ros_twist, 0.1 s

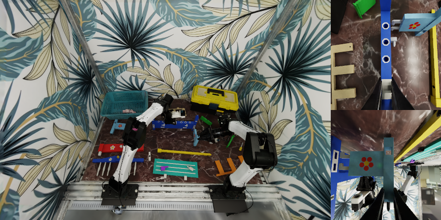R 290 -167 122, 0 87 -50, -100 0 0, 20. L 418 -14 98, 0 -51 -86, -100 1 -1, 18. Camera -114 68 893, 63 -1 -78, 0 -100 2

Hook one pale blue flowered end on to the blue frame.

right_twist: {linear: {x: 0.000, y: 0.000, z: 0.000}, angular: {x: 0.00, y: 0.00, z: 0.00}}
right_gripper: {position: 0.000}
left_twist: {linear: {x: 0.000, y: 0.000, z: 0.000}, angular: {x: 0.00, y: 0.00, z: 0.00}}
left_gripper: {position: 0.000}
